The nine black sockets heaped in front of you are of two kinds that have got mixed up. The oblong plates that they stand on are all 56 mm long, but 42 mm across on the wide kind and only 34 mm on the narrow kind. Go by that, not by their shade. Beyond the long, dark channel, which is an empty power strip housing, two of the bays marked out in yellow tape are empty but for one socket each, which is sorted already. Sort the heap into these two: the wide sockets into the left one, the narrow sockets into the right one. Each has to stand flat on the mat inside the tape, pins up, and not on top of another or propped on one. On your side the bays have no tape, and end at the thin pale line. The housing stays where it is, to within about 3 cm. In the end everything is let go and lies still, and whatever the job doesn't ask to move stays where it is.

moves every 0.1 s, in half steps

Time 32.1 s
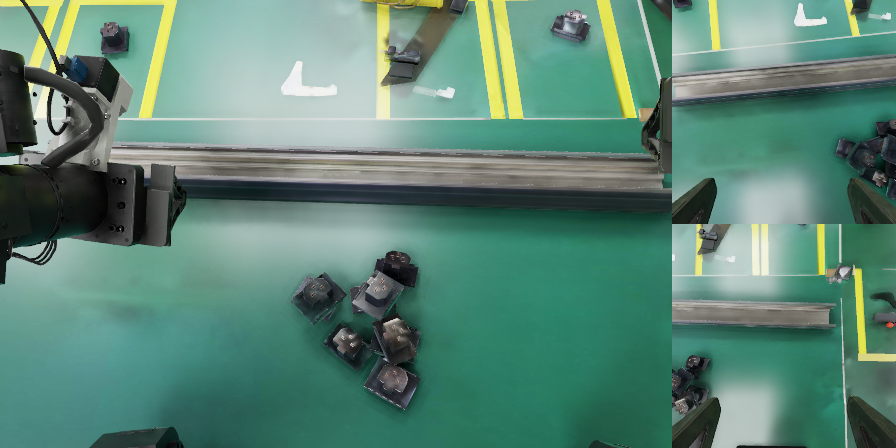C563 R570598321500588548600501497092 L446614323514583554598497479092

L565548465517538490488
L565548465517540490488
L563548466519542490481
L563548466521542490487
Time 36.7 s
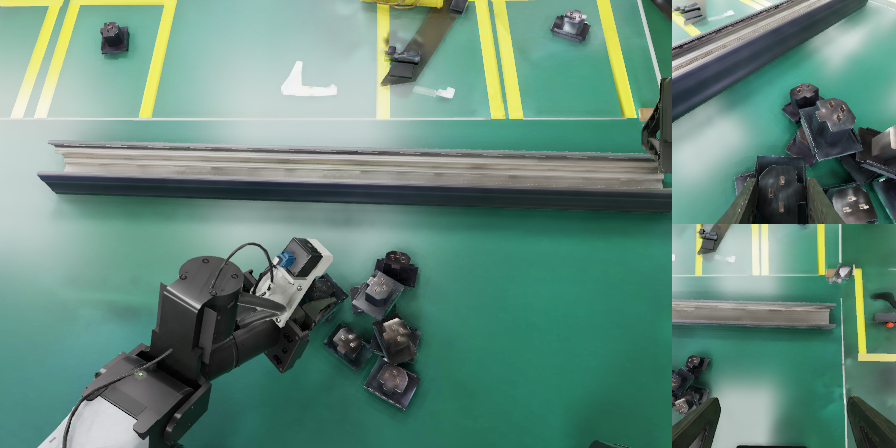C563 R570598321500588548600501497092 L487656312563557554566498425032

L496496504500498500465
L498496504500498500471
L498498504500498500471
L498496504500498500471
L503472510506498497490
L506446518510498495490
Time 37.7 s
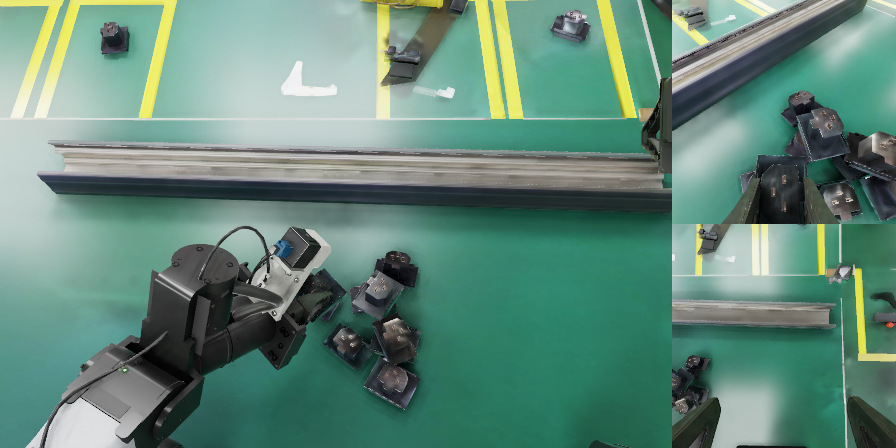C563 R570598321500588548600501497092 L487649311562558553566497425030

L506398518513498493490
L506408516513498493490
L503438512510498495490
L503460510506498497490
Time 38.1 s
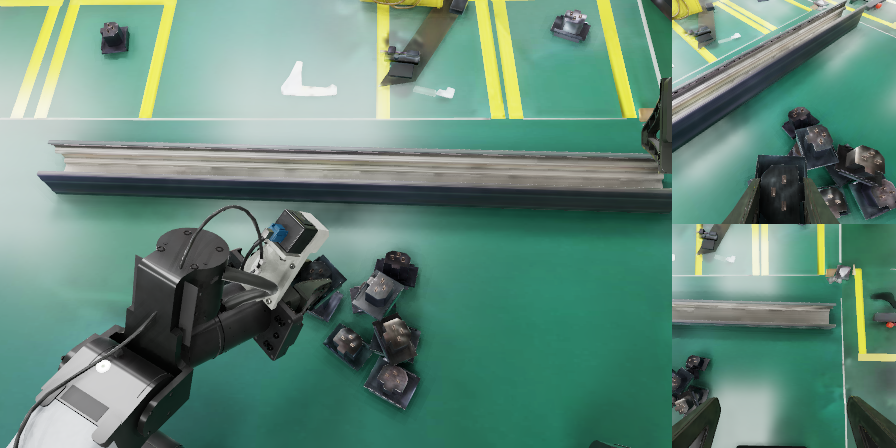C563 R570598321500588548600501497092 L487642312562557553566498425030

L501474508
L501476508504498498490
L501482508
L501486506502498500490
L501484506
L501482506
L501480508
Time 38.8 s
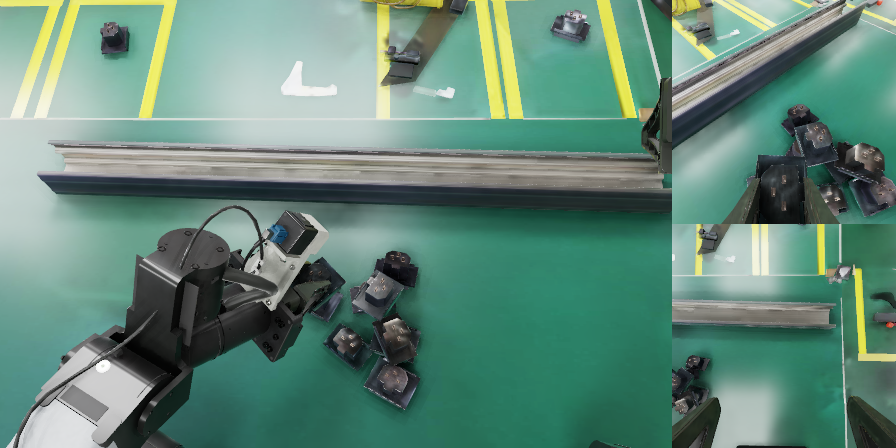C563 R570598321500588548600501497092 L487642311562558553566497425030

L501480508
L501480508
L501480508
L501480508
L501480508
L501480508
L501480508
L503480506
L503480506
L501480508
R489504493502502500500 L492460523508498497490
R481506488502504498500 L486440538512498495490
R466510483504506498500 L472434557514496495490
R462510484506510497500 L464440564514500495490
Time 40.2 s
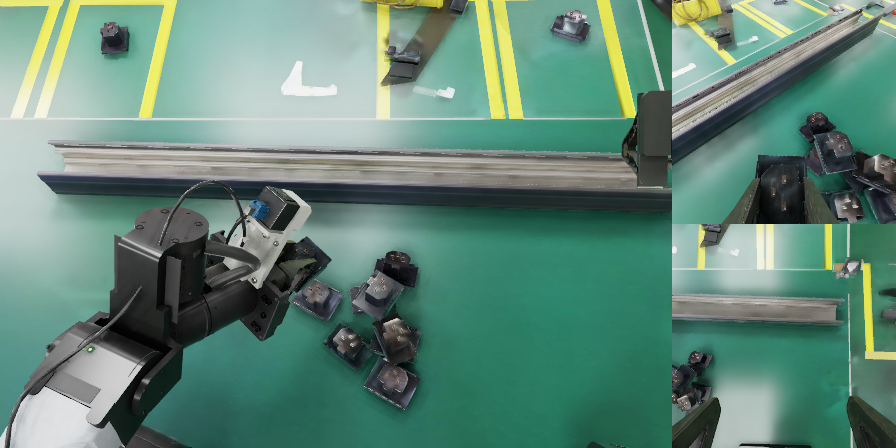C563 R566601320500588547600501498092 L482638318558557558571498430030

R462516482504514500500 L458452564512502497490
R464520483504516500500 L460456564514504497490
R479512488504514500500 L480456544516508496490
R481510488504516500500 L481454546516506496490
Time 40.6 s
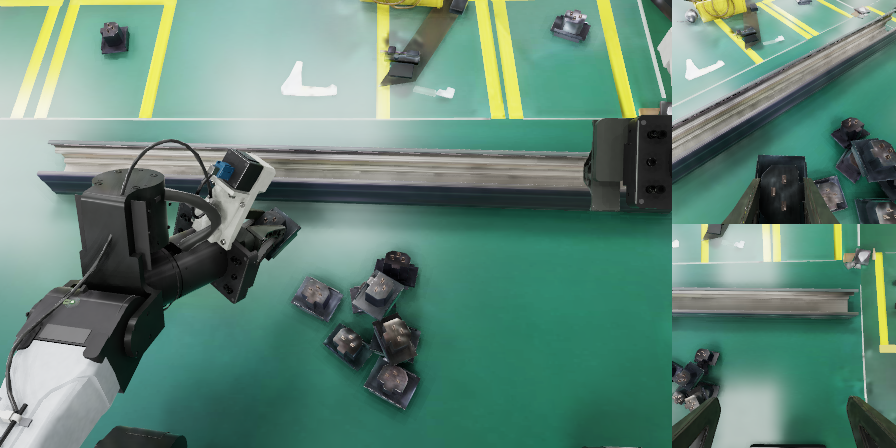C563 R559605317501589546600501495092 L474638327556558560574497433030

R475510488504516500500 L471456555516504498490
R466516485504516500500 L457460569514498499490
R466518485504518500500 L453462571514498499490
R466518485506522499500 L453464571514498499490
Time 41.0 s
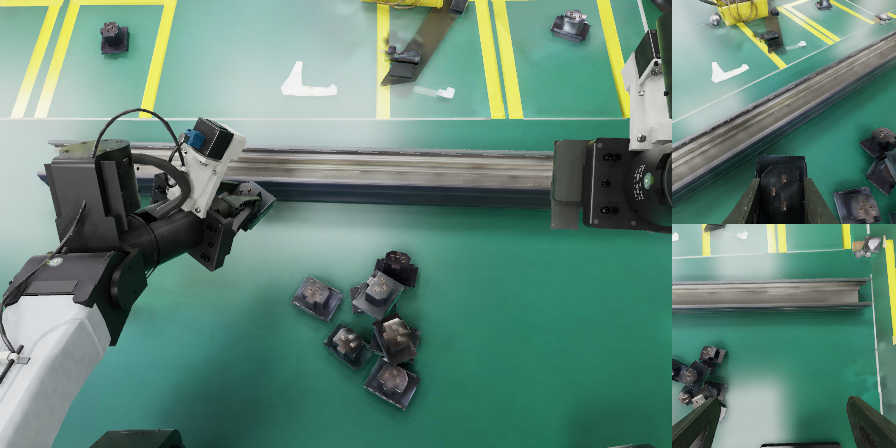C563 R552609315503589545600501492092 L465637337552557563578498438030

R468518485506522499500 L453466573514496499490
R469516487506524499500 L453468571514496499490
R471516487508524499500 L451470571514494499490
R467520491506524499500 L449470573512494499490
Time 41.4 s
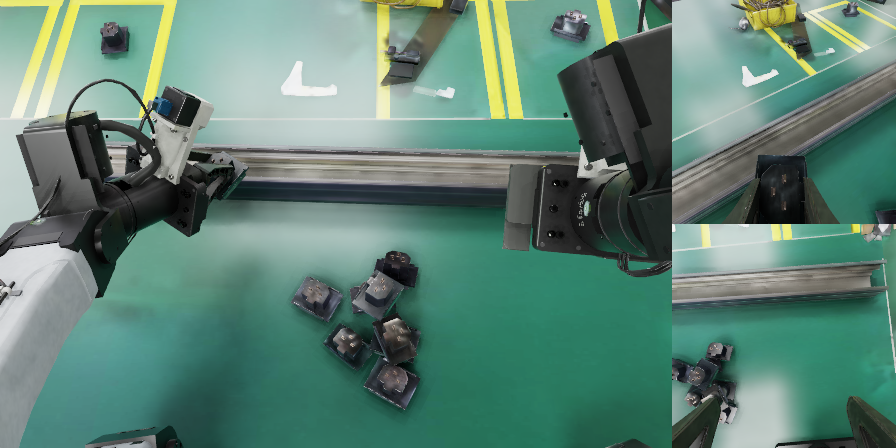C563 R545614312506590544599500487092 L456637347548556568582499443030

R467524491504526500500 L447472574510492499490
R469522491504526498500 L445474574510490499490
R471524491504526498500 L441476572510486499490
R485516493504522498500 L457476555510490499490
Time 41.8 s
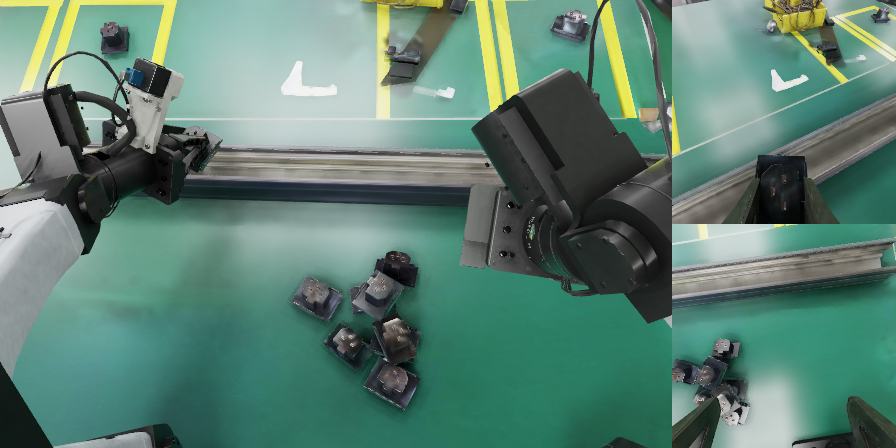C563 R538619309509590543598500479092 L447637357543555572586499449030

R483514494504522498491 L455478557508490499490
R475516492504520498491 L448478564508488499490
R467524489504520496490 L437482577510484499490
R467526489504522496494 L435484577508482499490
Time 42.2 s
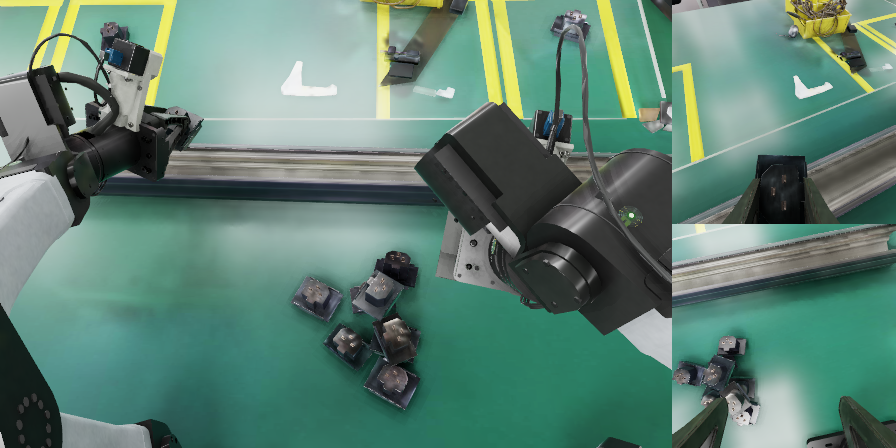C563 R532622307512590542597500474080 L440638366538554575589499455030

R469526489506522497492 L435486575506482499490
R469524489506524497494 L431486575508482501490
R467524489506524497492 L429486577508480501490
R465524489506524497494 L429490575506480501490
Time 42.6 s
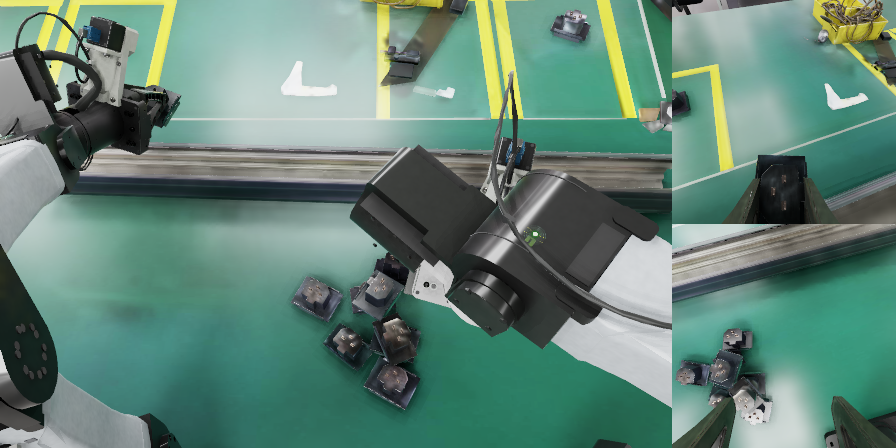C563 R525627304516590540594498467070 L431640377532553578593500463030

R459516494508522501493 L429490575506480499490
R456510498511522505495 L429490575508480501490
R452508499513522507494 L429492575508480501490
R446506499513520509500 L429494573506482499490
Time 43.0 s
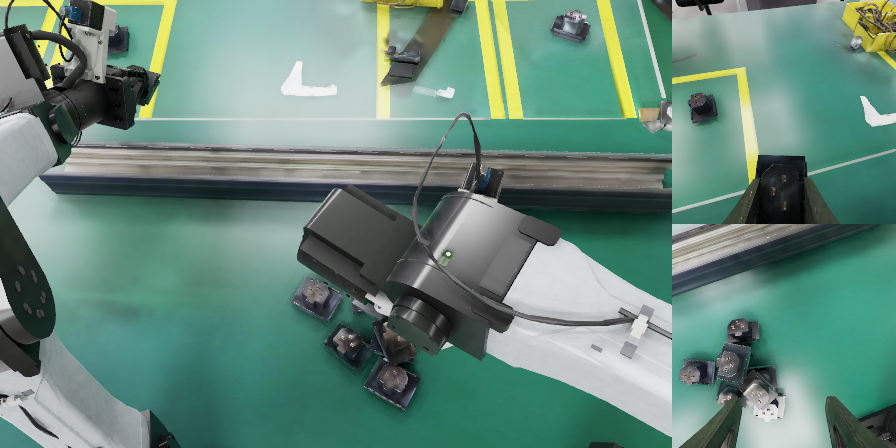C563 R518632302519590539592498460061 L422642388525552581596500471030

R444506500511520509500 L427494574506482499490
R444508500511520509500 L425494574506480501490
R441510496509518509500 L429498571506480499490
R441512492507518509500 L429502569504482500490
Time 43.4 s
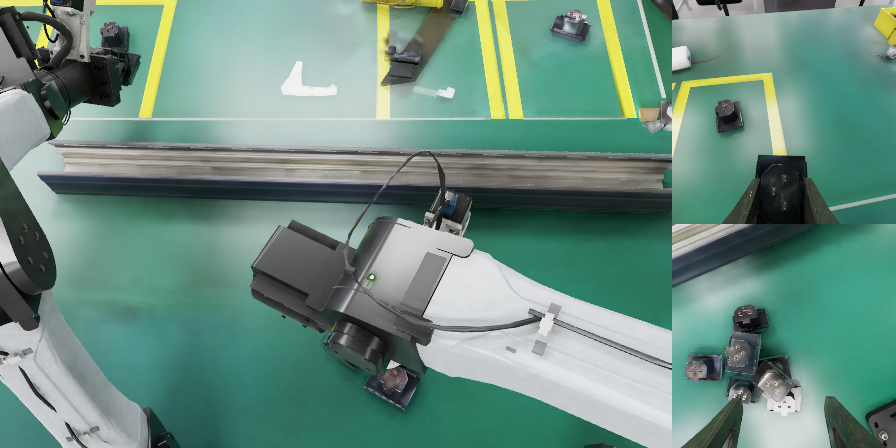C563 R511637299522590537588498453060 L412644399518552584598500479030

R439512494507518509500 L426506568504482500490
R439514494507518509500 L424506568504482500490
R439516492507516509500 L426506568504482500490
R439518490505516510500 L428508567504482500490
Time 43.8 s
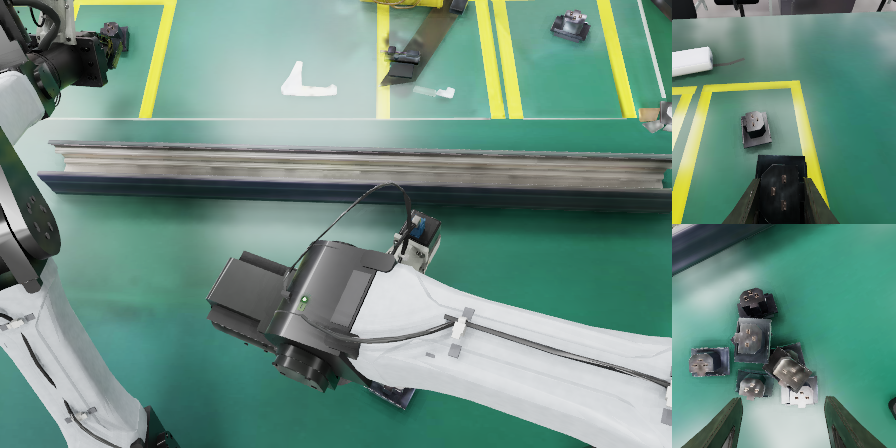C563 R504642297524590536585498448060 L403647409512551585599500486030

R439518490505516510500 L428510566504482500490
R439520490505514510500 L428512564504484500490
R439522490505514510500 L426516564502484500490
R441524490503514508500 L428516562502484502490
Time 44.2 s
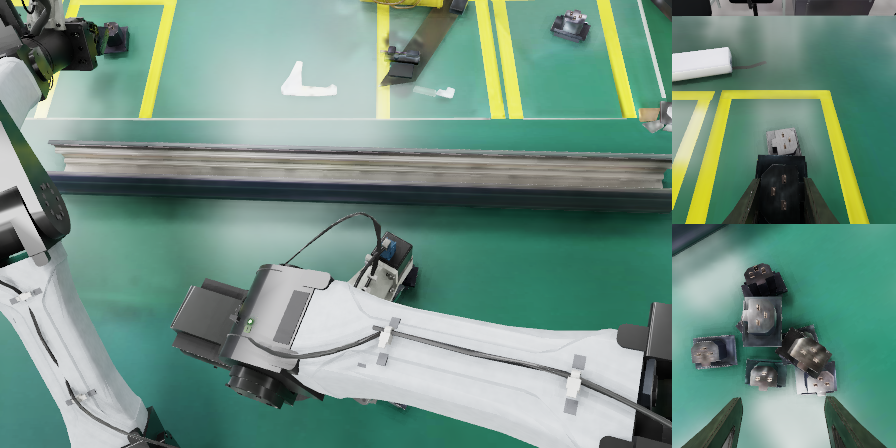C563 R497647295526590534582498443060 L394651420507551586600499493030

R453512495505510508500 L446508542504488502490
R457512496505508510500 L451508535504490502490
R457510496505508510500 L453508535504492500490
R457514496503508508500 L449508537504492502490
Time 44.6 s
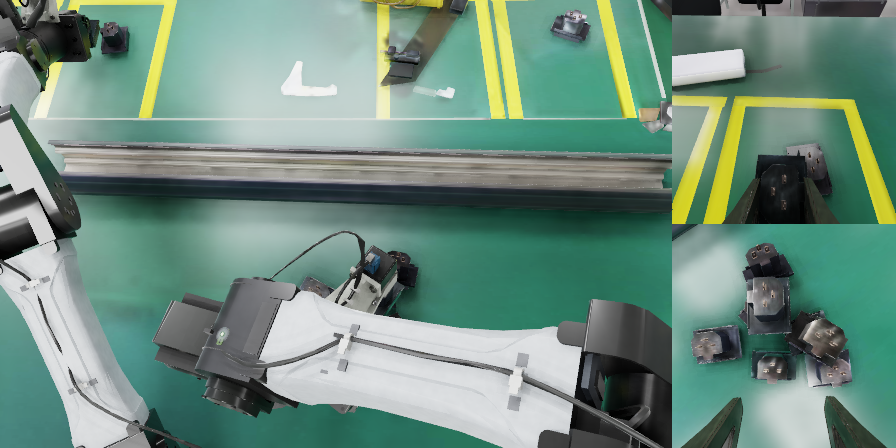C563 R493651293527590533580499439060 L388654426504550586600500496030

R464510498503506506500 L460510524502492500490
R474510499502504504500 L468508517502496502490
R480512498 L475502515
R484514498502502502500 L478498516506500503490
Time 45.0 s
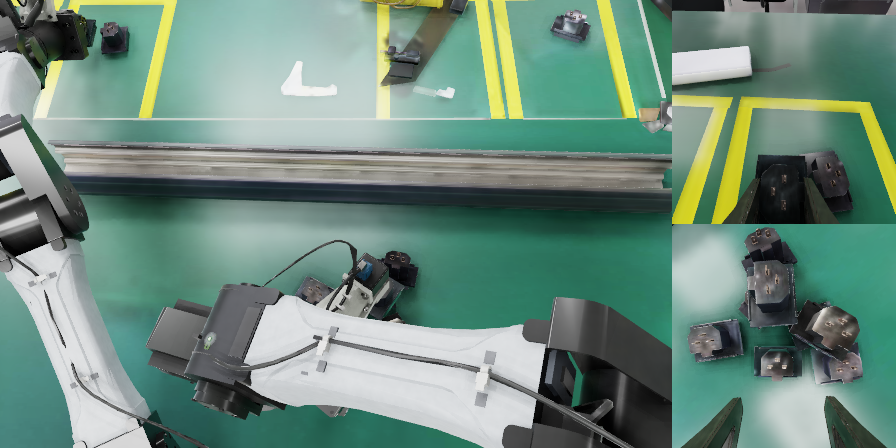C563 R491654293527591533578499438060 L386656429503550586600499497030

R490516497 L479502512
R495520494 L479506510502502502490
R495516494 L482504506
R500506500 L486492503
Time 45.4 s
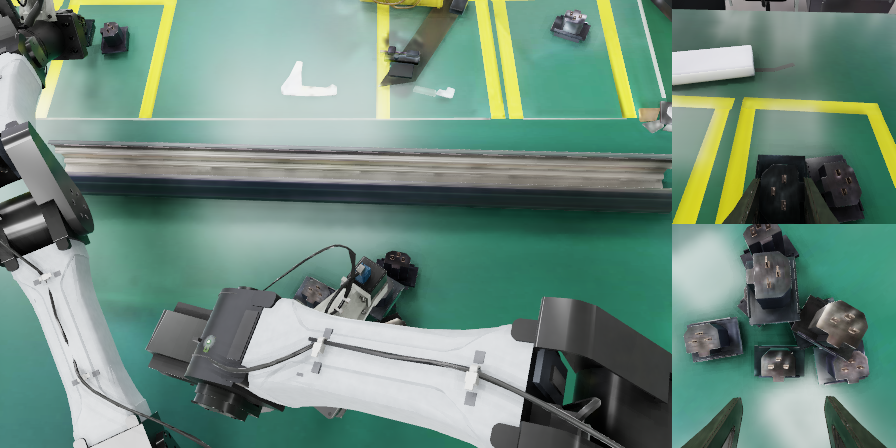C563 R491655293527591532578499437060 L384658430502551586600499498030

R499498506 L492480499
R497498506 L492476501504502504490
R495498507 L492478501506502503490
R493498507 L492476501506502503490
R493498507 L492478501504502504490
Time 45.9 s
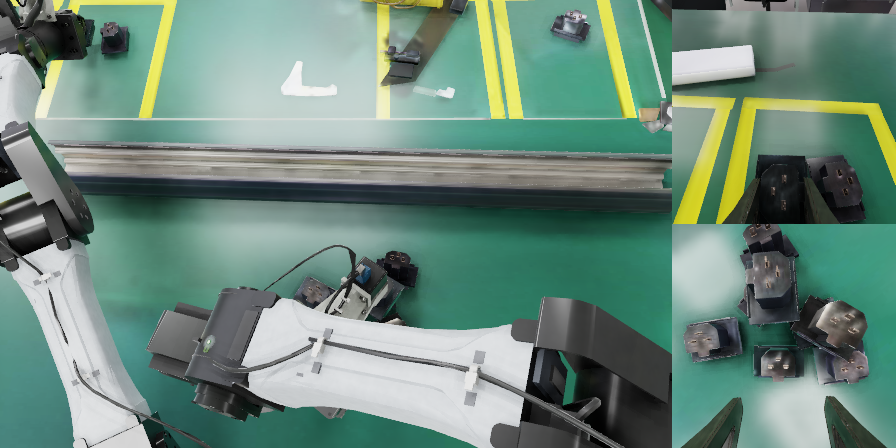C563 R491655293527591532578499437060 L384657430502551586600499498030

R492498505 L494480499
R492498505 L494480499
R492498505 L492478501
R493498507 L492478501
R493498507 L492478501504502504490
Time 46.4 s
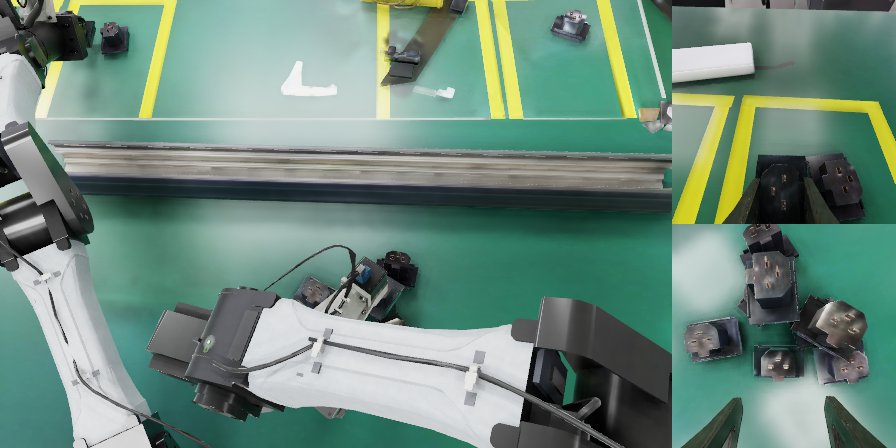C563 R491655293527591532578499437060 L384658430503551586600499498030

R492498505 L492476501506502503490
R492498505 L492476501506502503490
R492498505 L492476501506502503490
R493498507 L492478501504502504490
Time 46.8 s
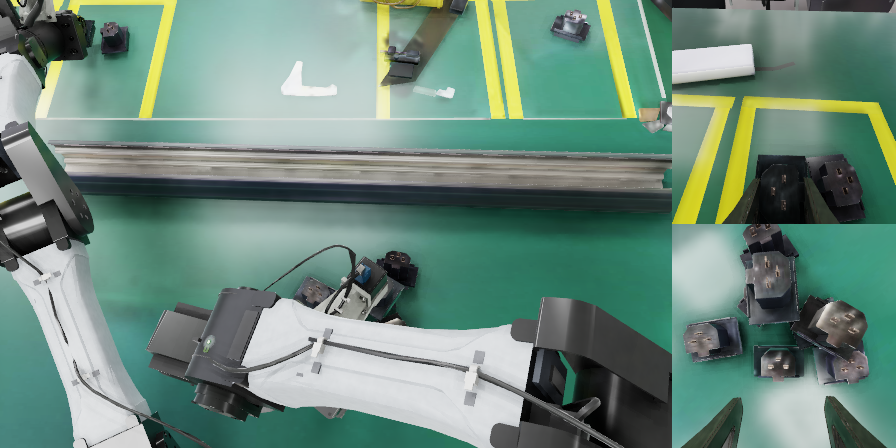C563 R491656293527591532578499437060 L384658430502551586600499498030

R493498507 L492478501
R493496507 L492478501504502504490
R492496505 L492478501506502503490
R492496505 L492476501506502503490
R497512510 L485508495500500500490
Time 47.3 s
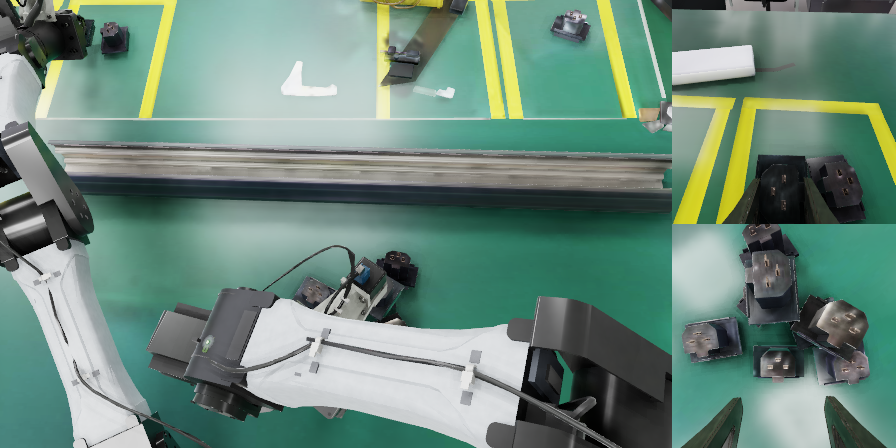C563 R491656293527591532578499437060 L384658430502551586600499498030

R500528518 L481538492496500498490
R506528516 L481540492
R526540516499500492500 L481556490494500497490
R528548519499500492500 L483564490492500497490
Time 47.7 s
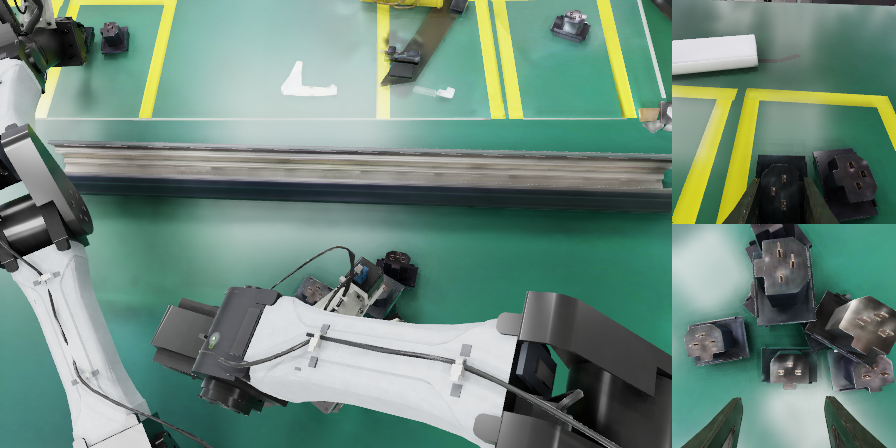C563 R489660295524591533578502437060 L382662429502552585600498499030

R530546521501500490500 L489562491494500497490
R532540521503498490500 L491554493494502497490
R526528516503498492500 L493552493494500499490
R523520514503498492500 L493554491494500497490
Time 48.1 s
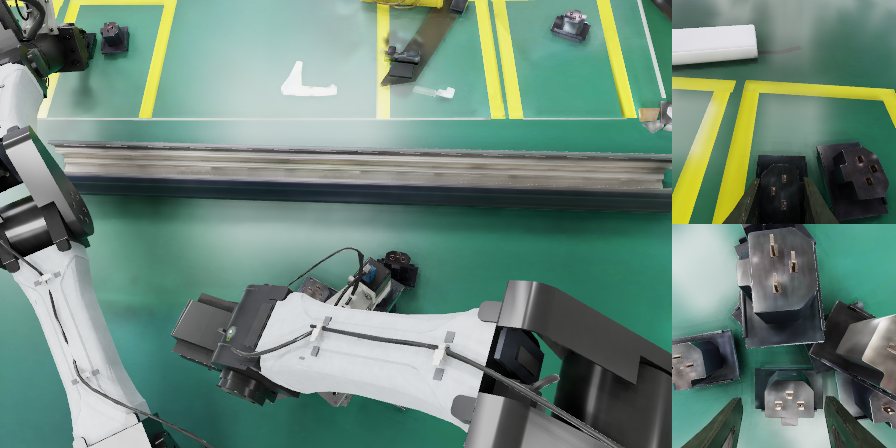C563 R491665297526591533577501437060 L382664429502553585600498499030

R519510506501498494460 L493530495496500498514
R516506500500498496460 L496508496498502500512
R514504499500500496461 L496508496498502500510
R512502501500500496470 L494506499
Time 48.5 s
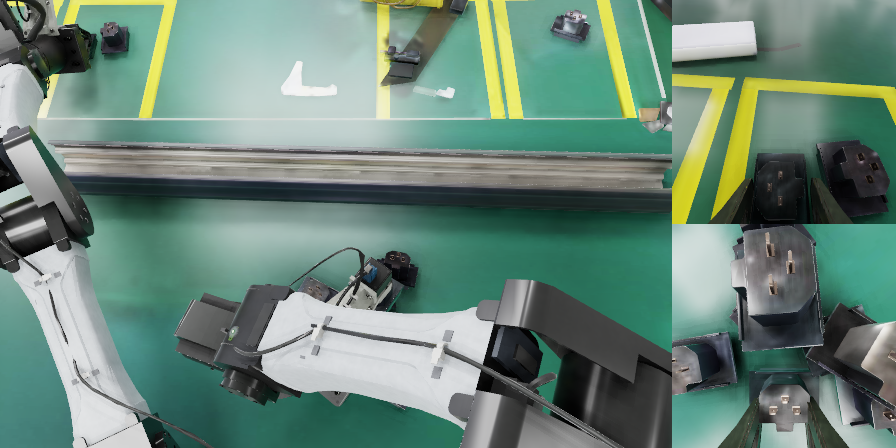C563 R492666298526591533578501437032 L382664429503554584600497499041

R512502501500500498470 L494504499
R510502501500500498470 L492502501
R502478504502500504490 L492460503509502505500
R491454509505500510490 L491420507515502509500
R491438509505500510490 L491410507517500508500
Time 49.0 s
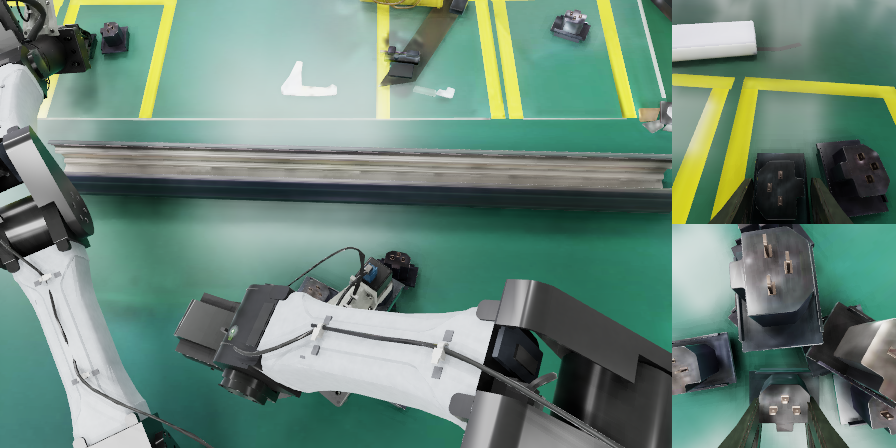C563 R492665297527591533578500437032 L382664429503553585600497499041

R489422509505500512490 L490404505517500508500
R489408511507500513490 L490392505517502508500
R491402509507500511490 L492390503517500508500
R493398509505500512490 L492390503517500508500
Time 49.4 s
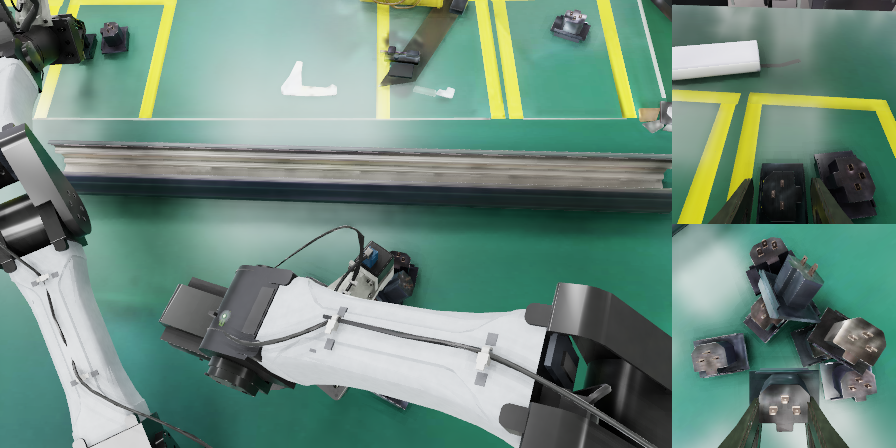C563 R492654297526591533578500437032 L382658430502550586600499498041

R493396509505500512490 L492382501517500510500
R495408509505500512490 L492388501517500508500
R495422507505500512490 L494398501515500509500
R499452506505500508490 L494430499511502507500
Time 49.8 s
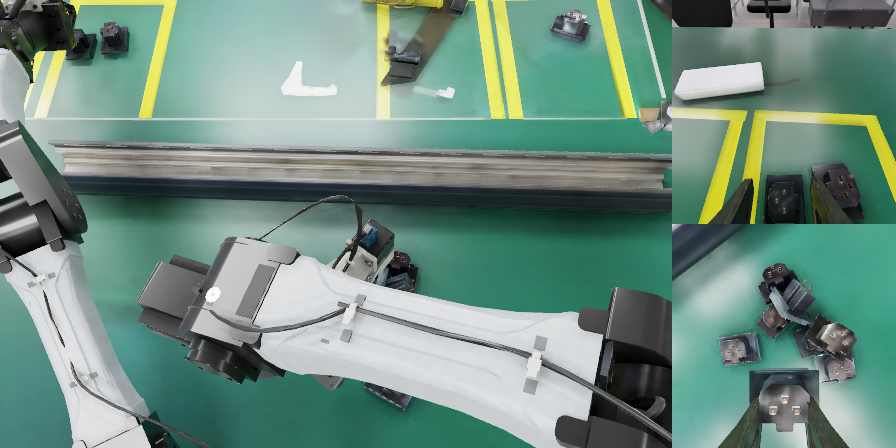C563 R491643298525591533578502437032 L382651430501547588600501498041

R502474504502500504490 L494454499507500505500
R506486503 L494464499506500503500
R504490504502500502490 L494472499504500504500
R506492503 L494478499
R506494503502500500490 L494484499502500502500
R508498501 L494490499
R508500501500500498490 L494494499
R510502501 L494500499500502502500
R510502501 L494500499
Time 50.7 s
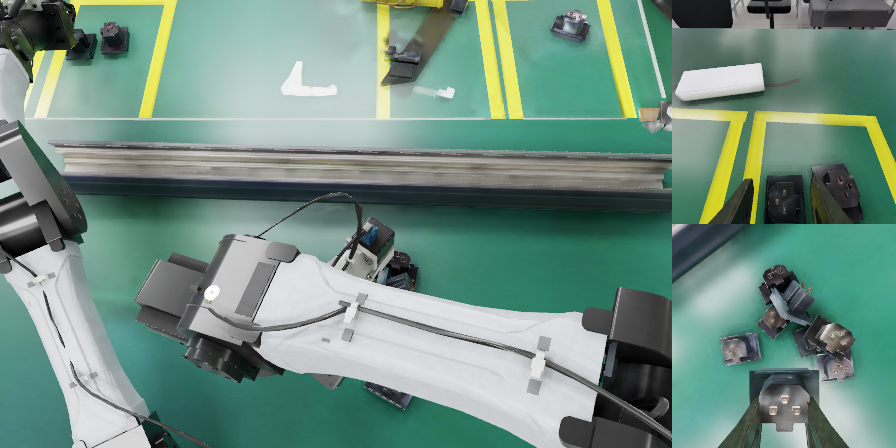C563 R492642298525591533578501437032 L382651430501547588600501498041

R510502501 L494498499
R510502501 L494496499
R510502501 L494496501
R508502501 L494496501
R508500501 L494496501
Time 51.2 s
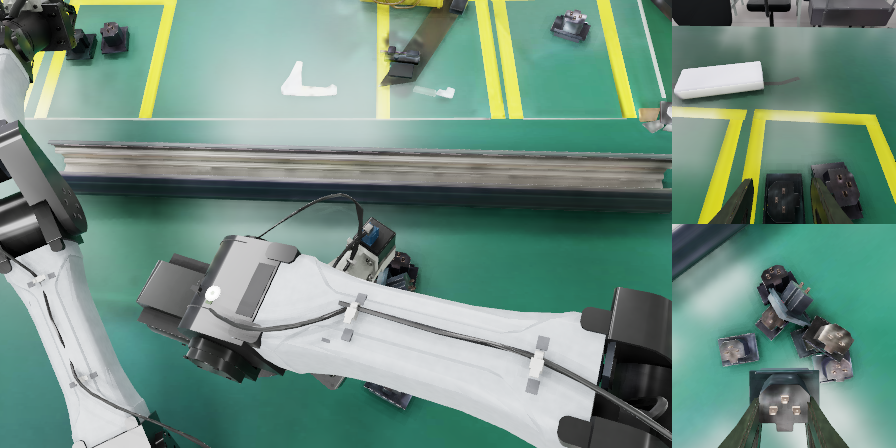C563 R492643298526591533577501437032 L382651430501548588600501498041

R506498501 L494496501
R506498501 L494496501
R506498501 L494496501
R506498501 L494496501
R504498502 L494496501
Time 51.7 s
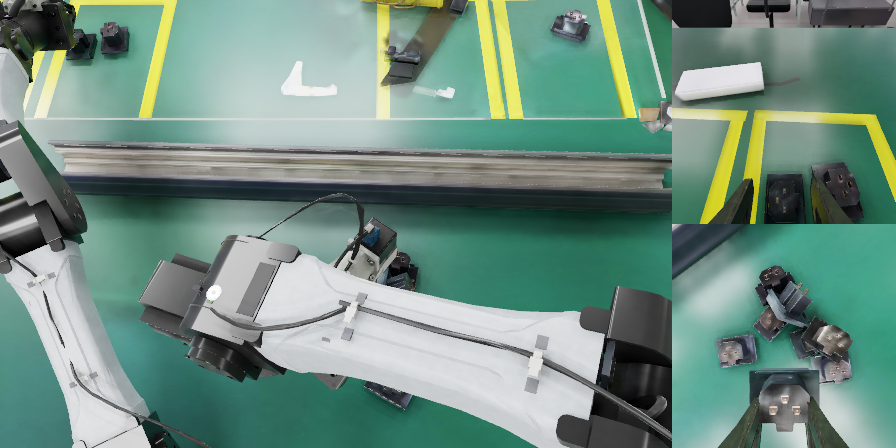C563 R493643298527591533577500437032 L382650430501547588600502498041

R502496502 L494498501
R500496502 L496504498
R500496502 L498504500
R500496502 L500506500
R500496502 L500506500
R511484513504498502490 L516480496504502502500
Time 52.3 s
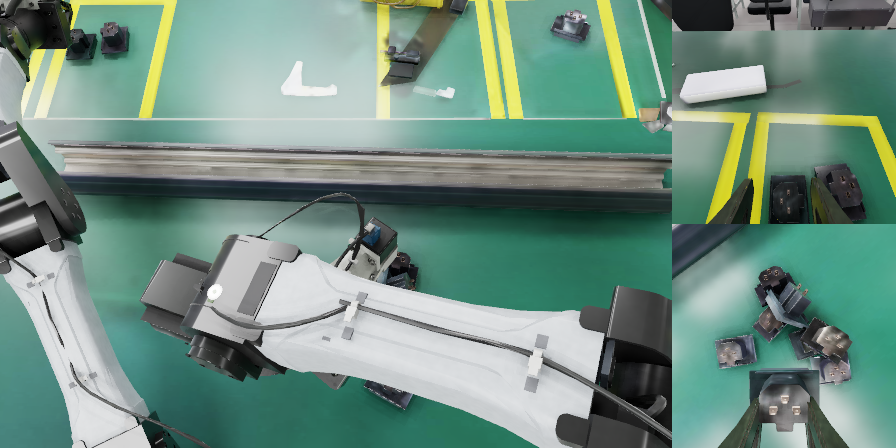C563 R493643298527591532578500437032 L381650430500546589600503498041

R521472524506496503490 L529454491506506503500
R523466526509496505490 L535446486506506503500
R530466537508494503490 L547424471509508505500
R539472546508492499490 L556412456509508505500
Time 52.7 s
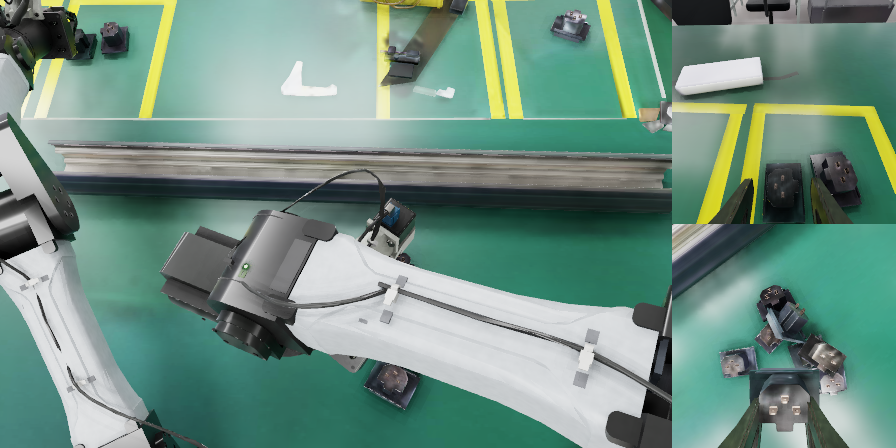C563 R497640302525591534578502437032 L383651426501548588600503497041

R548478557506490497490 L569422443506510503500
R550478559506486497490 L578436438504512504500
R550480559506484495490 L584456435500514502500
R552482557506482495490 L584466433498514502500
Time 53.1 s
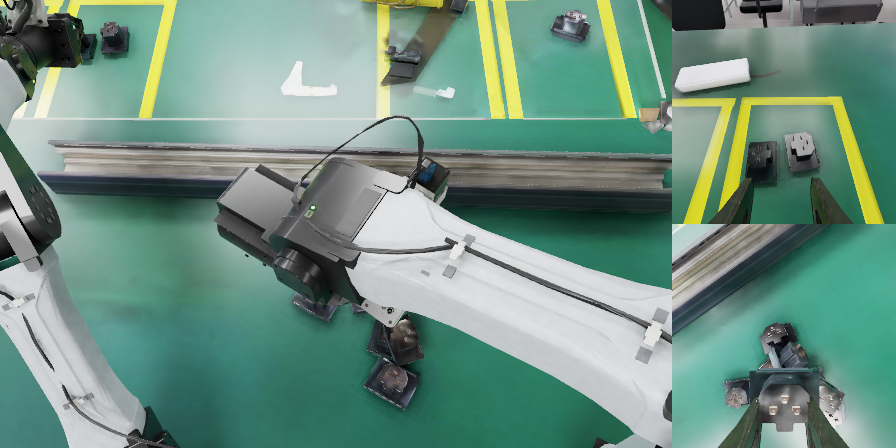C563 R505638312524590536579504439032 L391646416504549587600503494041

R550488555504482496490 L580466434498512502500
R547490552500482496490 L578464432500512502500
R547490552500480496490 L578462432500512504500
R545492552502480496490 L577466430500514504500
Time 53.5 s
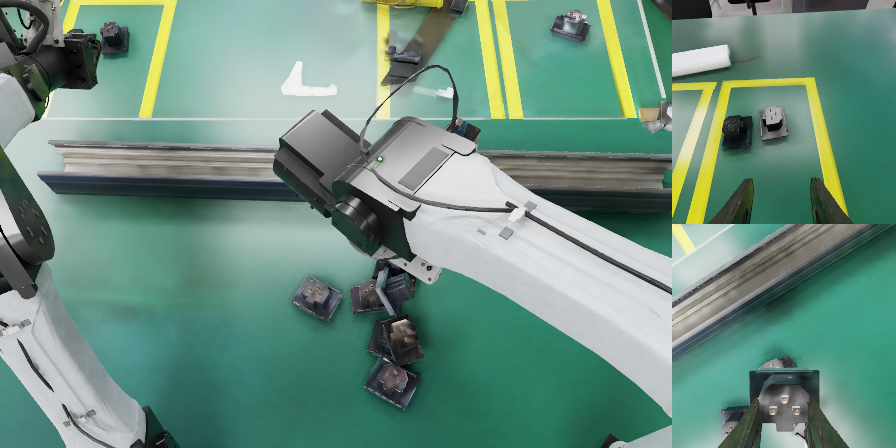C563 R514637322523590538582504443032 L400645405507552585599503490041

R545492550502478496490 L577470430500514504500
R543492550500478496490 L577474428500514502500
R543494550500478498490 L577480426498514502500
R541496550500478498490 L577482426496514502500
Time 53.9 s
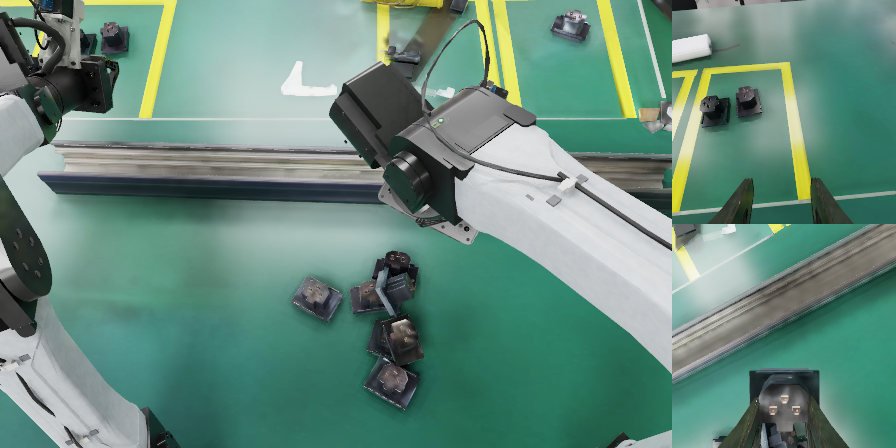C563 R523637332521589541586503449032 L409645393511555583599504485041

R525496530498480498490 L559482448500510502500
R523508530496480496490 L557484448498510502500
R526522540494480497490 L560492438496510502500
R534510557498482498490 L565494427494510503505
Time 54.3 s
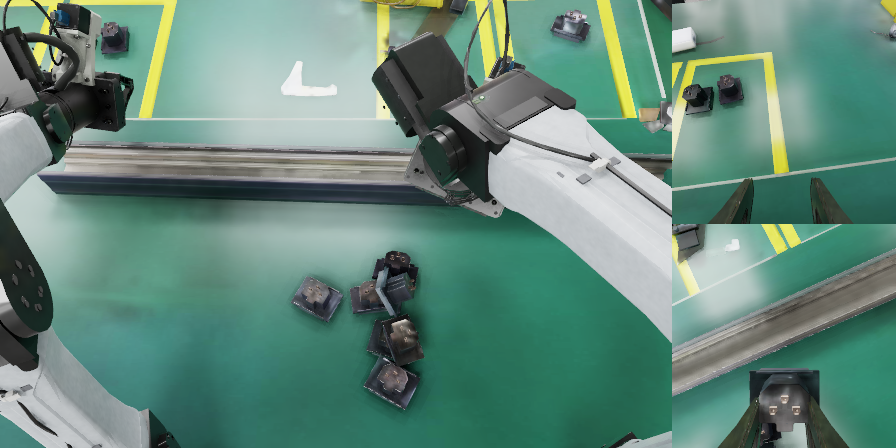C563 R529637339520588543589503454032 L416644385514558581598504481042

R531500565500480498490 L565492425494510505505
R513496549500482500490 L549492445496506504500
R513494553500480502490 L551496443496506504500
R518490562504480504490 L554502434494508505500
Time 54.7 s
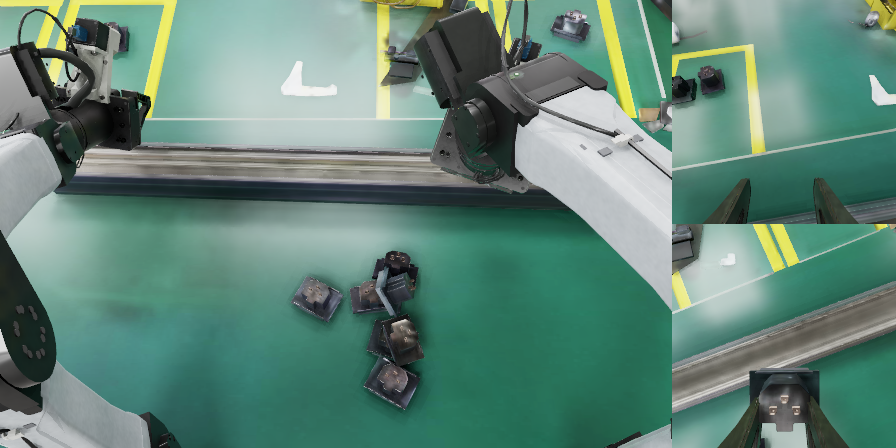C563 R536638346519588544591501460032 L423644377516560578597504477045

R529494573504480502490 L562506421492510503506
R531498571502478500490 L564502421494510505506
R529500571502478502490 L564504421494510505505
R529498573502476502490 L562506419492510505500
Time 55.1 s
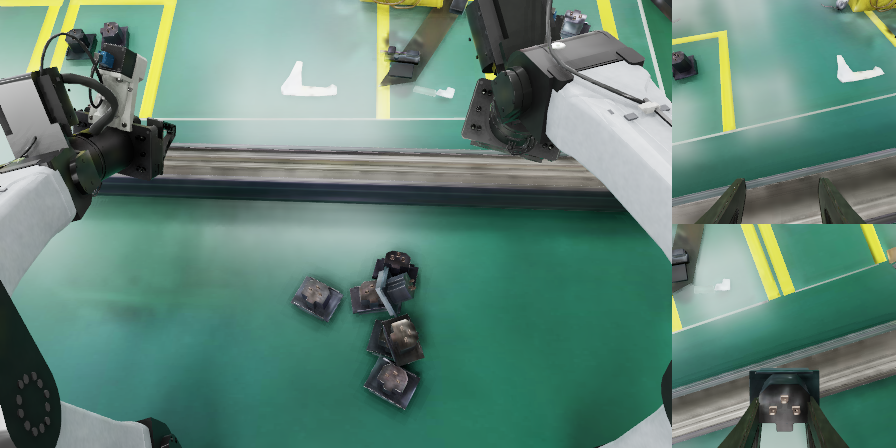C563 R545640355517588545594500465032 L433644366521563575596503471052

R530498575504476502490 L560510420492506503500
R530498575504476502490 L558510420492504501500
R529500573504476502490 L558512420492504501505
R530500575504478504490 L556514420490504501505
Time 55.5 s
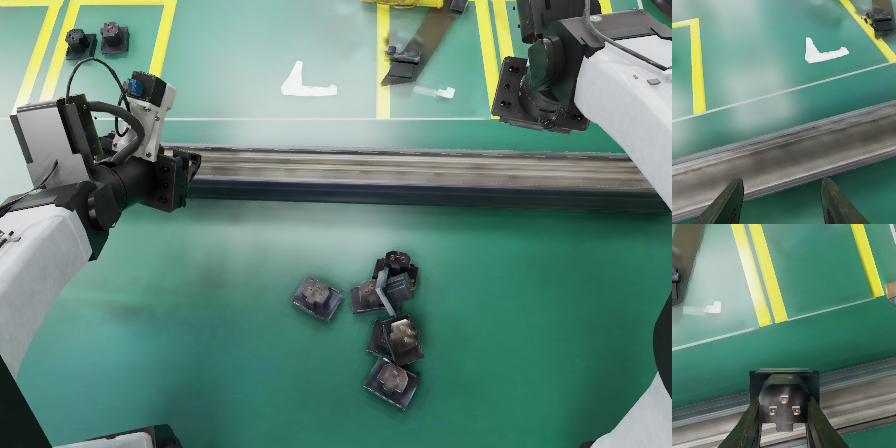C563 R553641365514587547596499472032 L442645354524566571594503466056

R530502575504478504490 L556518420490504501500
R530502577506478503490 L554518420492504501500
R530504577506478503490 L552520420492504501500
R530504577506478503490 L552522420490504501500
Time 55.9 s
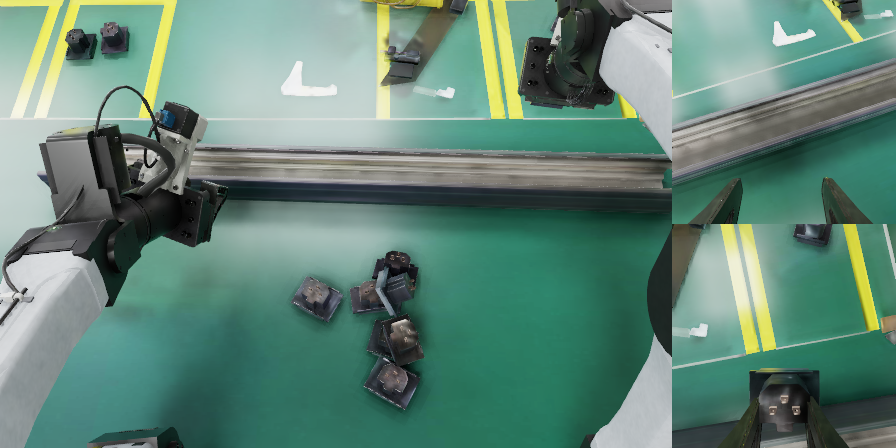C563 R561643374511587548598499479032 L452646343527569567592502460057

R531506573504478504490 L550524421490502501500
R531508571502478504490 L550526421490502501500
R531510571502480504490 L547526423492500501500
R531512571504480504490 L545528423492498501500
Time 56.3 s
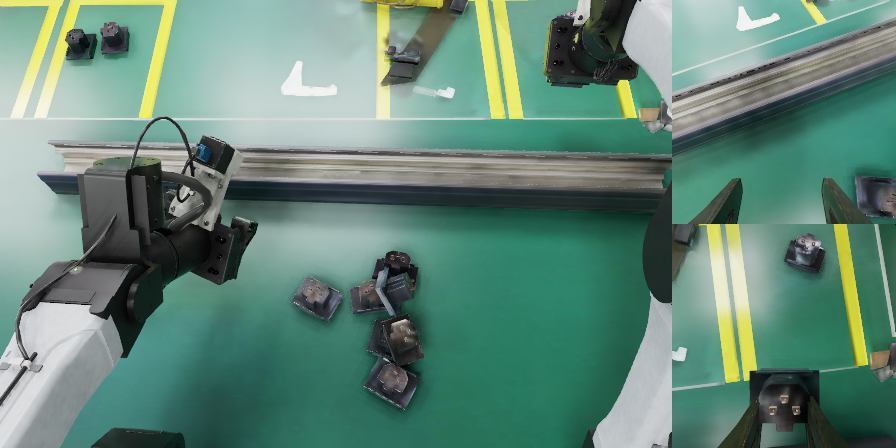C563 R570646384509587549599498485032 L462647331531571563589501454057

R529516571504480504490 L543530423490498503500
R529518569504482504490 L543532425490496503500
R531520569503482506490 L539532430492494503500
R531520565503484506490 L535534432492492503500
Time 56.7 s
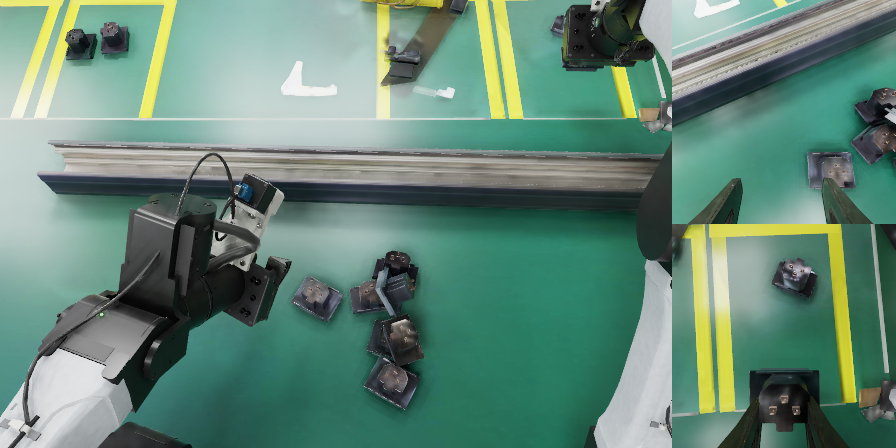C563 R578649393506587549600498491032 L472649320534574558586500448057

R515514551505486506490 L515530452494490503500
R511514545505488506490 L510532461494488503500
R506512544505488506490 L508532461494488503500
R509514545507488505490 L512534459494490503500
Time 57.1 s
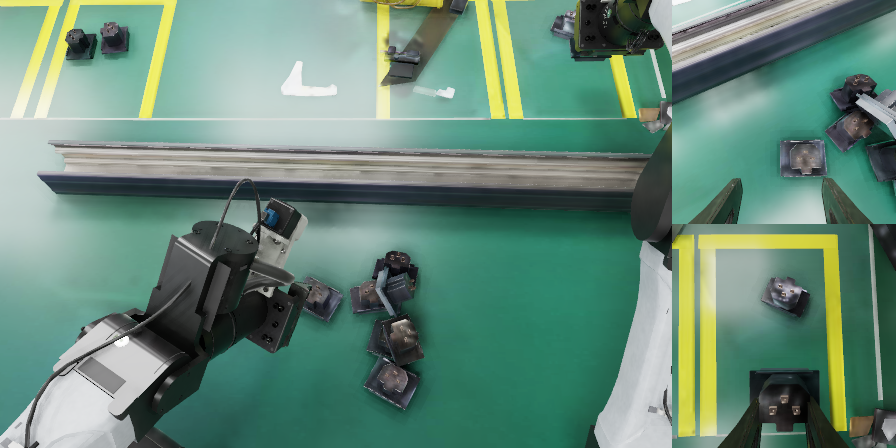C563 R582651399505586550600498494032 L477651313535575556585500448057

R508516535505490506490 L505530467496490502500
R505518530503492506490 L500530476496490502500
R501514528503494506490 L498532482496490502500
R499512526503494506490 L498532484498492502500
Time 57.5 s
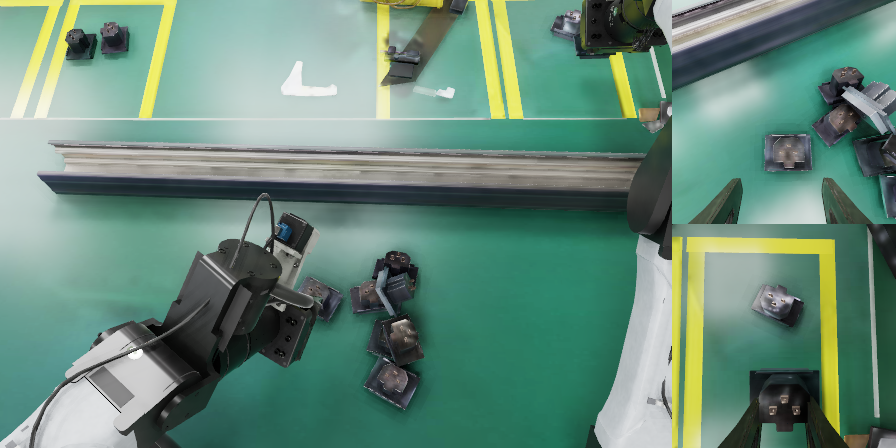C563 R585654402504587550600498496032 L480652310534576555586499448057

R498512524503494506490 L500534484498492504500
R498514524503496506490 L501532486498492504500
R498514522503496506490 L497528488498492502500
R493508515503496506490 L489524493498492502500
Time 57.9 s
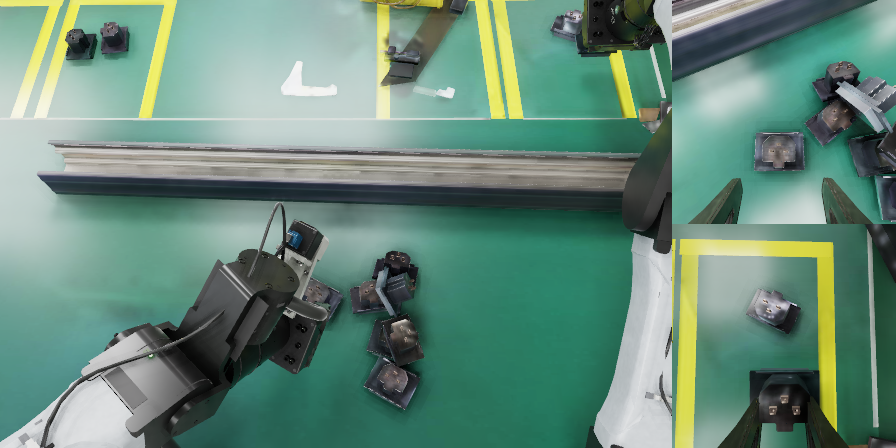C563 R586655404504587550600498496032 L482654309534577555586499449057

R489504509503496506490 L485520495500494502500
R487500509505496506490 L485518495500494504500
R487500507503496506490 L487518495500494504500
R487502507503496506490 L487518495
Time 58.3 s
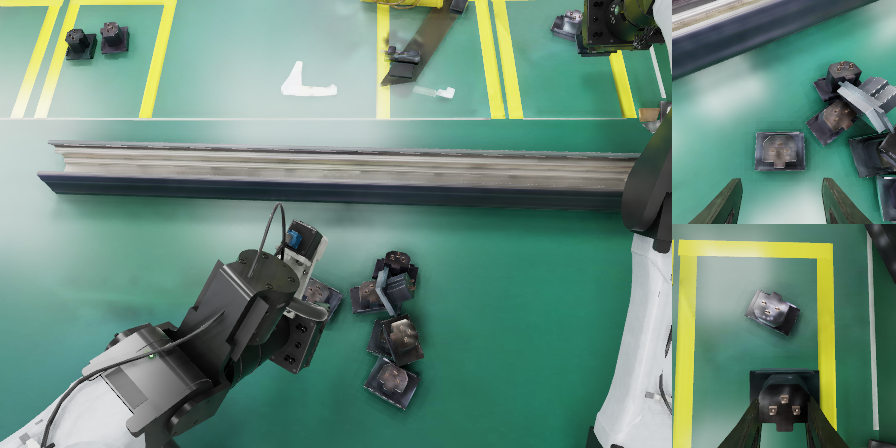C563 R586655404504586550600497496032 L482654309533577555586499449057

R486502505503496506490 L487518495
R486502505503496506490 L487518495
R486502505503496506490 L489518495
R487496507503496506490 L489518495
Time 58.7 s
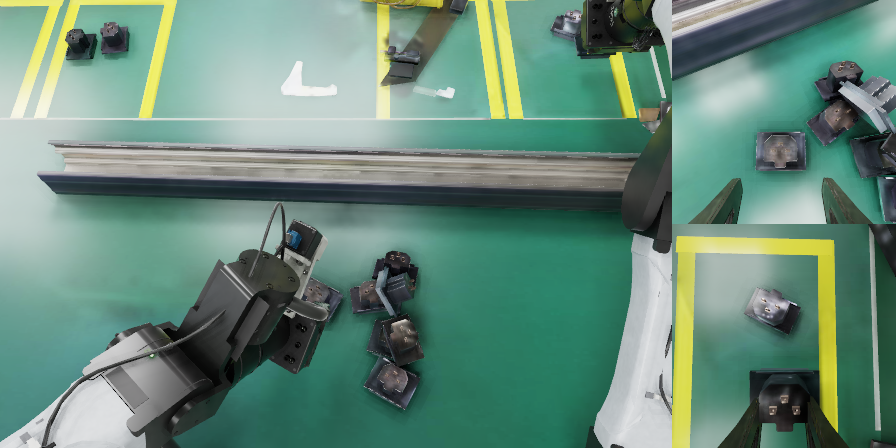C563 R586656404504587550600498496032 L482654309533577555586499450057

R487496507503496506490 L489516495
R487494507503496506490 L489516495
R487494507505496506490 L489516495
R487494509505496506490 L489516495
